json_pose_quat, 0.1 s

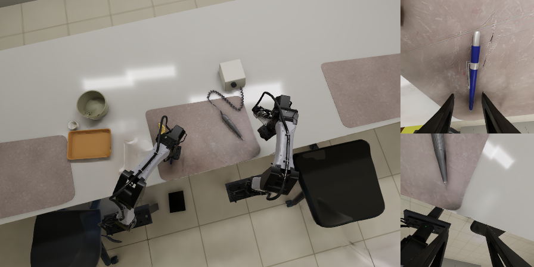R 238 -430 151, -1 1 -100, 41 -91 -1, 61. L 263 39 22, -6 5 -100, -40 -92 -2, 44. Camera 74 -56 1243, 21 -6 -98, -25 -97 1
{"right": {"position": [0.238, -0.430, 0.151], "rotation": [0.006, -0.978, -0.209, 0.006], "gripper": 0.061}, "left": {"position": [0.263, 0.039, 0.022], "rotation": [0.019, -0.979, 0.201, 0.034], "gripper": 0.044}}

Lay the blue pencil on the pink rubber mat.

{"right": {"rotation": [0.005, -0.978, -0.208, 0.005]}, "left": {"position": [0.260, 0.063, 0.084], "rotation": [0.001, -0.979, 0.203, 0.008]}}
